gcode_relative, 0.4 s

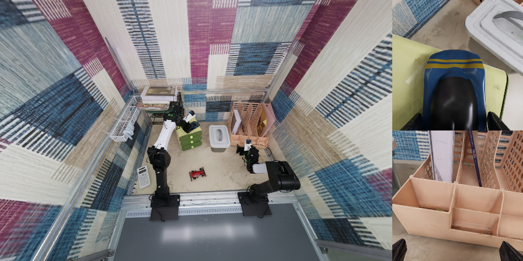R 370 -325 98, 95 -7 -32, -6 -100 4, 91. L 475 116 253, 36 -53 -77, -80 -60 4, 65. Camera -118 75 925, 63 0 -78, -3 -100 -2

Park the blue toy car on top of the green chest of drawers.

T2 G91 G1 X0.3 Y0.0 Z-2.3 A0.1 B0.0 C0.1 S82.5
